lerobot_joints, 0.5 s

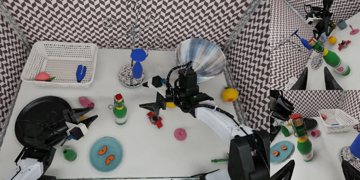R joints 15 92 57 -2 -59 -34, 338 -61 184, 17 93 -32, 98 -18 0, 94. L joints -8 55 14 42 52 46, 250 137 208, 50 -86 -1, -62 -35 -71, 34. Camera -12 4 851, 49 -4 -87, -2 -100 3
{"right_j1.pos": 15.2, "right_j2.pos": 91.6, "right_j3.pos": 56.6, "right_j4.pos": -2.1, "right_j5.pos": -58.9, "right_j6.pos": -34.0, "right_grip.pos": 99, "left_j1.pos": -8.0, "left_j2.pos": 55.4, "left_j3.pos": 13.6, "left_j4.pos": 41.6, "left_j5.pos": 51.9, "left_j6.pos": 45.7, "left_grip.pos": 36}

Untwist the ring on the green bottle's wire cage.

{"right_j1.pos": 15.4, "right_j2.pos": 108.3, "right_j3.pos": 57.5, "right_j4.pos": -1.0, "right_j5.pos": -74.7, "right_j6.pos": -50.6, "right_grip.pos": 100, "left_j1.pos": -8.0, "left_j2.pos": 55.4, "left_j3.pos": 13.6, "left_j4.pos": 41.6, "left_j5.pos": 51.9, "left_j6.pos": 45.7, "left_grip.pos": 36}
